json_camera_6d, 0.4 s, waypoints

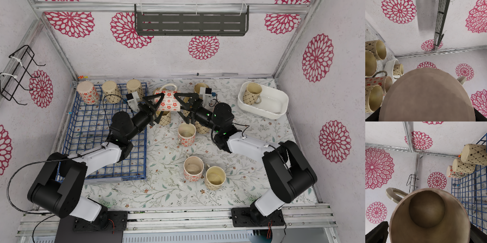R -16 -74 806, -84 -49 24, 2 42 91, 91. L -80 -77 813, 67 -66 34, 3 -43 -90, 80. Camera 913, 1 -52 -85
{"right": {"position": [-0.016, -0.074, 0.806], "rotation": [0.546, -0.764, 0.343, 0.019, 0.421, 0.907], "gripper": 0.091}, "left": {"position": [-0.080, -0.077, 0.813], "rotation": [-0.741, -0.616, 0.268, 0.034, -0.433, -0.901], "gripper": 0.080}}

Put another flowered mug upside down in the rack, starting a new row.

{"right": {"position": [0.026, -0.030, 0.797], "rotation": [0.488, -0.833, 0.261, 0.183, 0.390, 0.903], "gripper": 0.092}, "left": {"position": [-0.147, -0.082, 0.830], "rotation": [-0.737, -0.663, 0.131, 0.227, -0.426, -0.876], "gripper": 0.040}}
